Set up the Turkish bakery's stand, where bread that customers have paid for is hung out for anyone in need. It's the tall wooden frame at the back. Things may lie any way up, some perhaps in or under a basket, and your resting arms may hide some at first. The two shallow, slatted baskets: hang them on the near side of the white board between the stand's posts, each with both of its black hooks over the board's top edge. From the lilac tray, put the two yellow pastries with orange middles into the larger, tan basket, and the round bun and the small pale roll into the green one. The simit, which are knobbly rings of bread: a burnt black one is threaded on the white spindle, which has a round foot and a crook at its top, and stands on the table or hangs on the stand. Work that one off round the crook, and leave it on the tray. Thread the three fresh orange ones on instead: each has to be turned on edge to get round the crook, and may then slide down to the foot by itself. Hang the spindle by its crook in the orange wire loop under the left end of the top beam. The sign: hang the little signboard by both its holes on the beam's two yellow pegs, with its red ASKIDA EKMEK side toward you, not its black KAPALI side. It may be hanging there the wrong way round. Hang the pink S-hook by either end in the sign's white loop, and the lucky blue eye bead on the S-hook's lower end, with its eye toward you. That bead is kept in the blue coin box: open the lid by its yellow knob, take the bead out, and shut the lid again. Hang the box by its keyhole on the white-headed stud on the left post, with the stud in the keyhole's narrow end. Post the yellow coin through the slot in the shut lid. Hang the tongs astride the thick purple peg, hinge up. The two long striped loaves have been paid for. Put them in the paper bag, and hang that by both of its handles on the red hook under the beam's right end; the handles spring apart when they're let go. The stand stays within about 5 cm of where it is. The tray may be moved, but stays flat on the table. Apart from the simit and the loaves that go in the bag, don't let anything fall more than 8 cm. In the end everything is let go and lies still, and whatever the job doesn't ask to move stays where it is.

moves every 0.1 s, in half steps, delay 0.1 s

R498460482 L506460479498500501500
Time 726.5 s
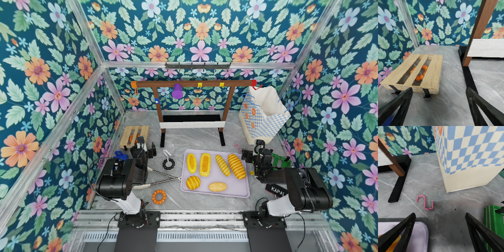C552 R599717368505551586599507490093 L435706373484529594599504515093

R497420463 L510420459496502499500
R497392465489498499500 L511408469483502499500
R500396475476496497500 L512436490468504498500
R502446485465496496500 L510498505453504498500
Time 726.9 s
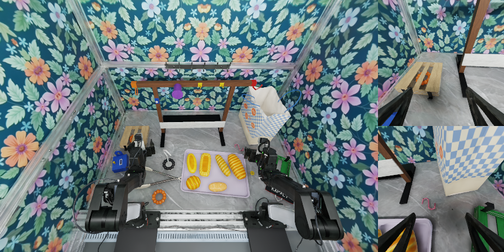C552 R599702365506548588599507490093 L436690369485525596599504515093

R499474471450494495500 L510530499440506496500
R501482458441494493500 L511524488436506495500
R501452449444492495500 L513494481439508494500
R500438441446490494500 L514478471443508493500
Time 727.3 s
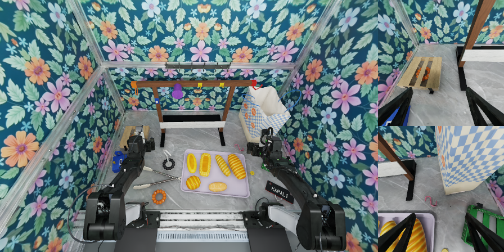C552 R598692365505563578600503491093 L436688372486547587599506512093

R499468437451492497500 L513496462450506493500
R499480425451492497500 L513502448451506492500
R498478415451492499500 L512496439451506492500
R499462416455492497500 L510482440456506493500
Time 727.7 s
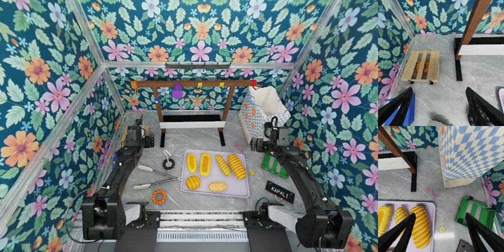C552 R598682359503576564600500494093 L438684369490565575600506508093

R497442403456490499500 L514460424451506492500
R495440384451490499500 L513456402445506492500
R495464403460492500500 L511464400450504493500
R496490428471494501500 L508480405456504493500
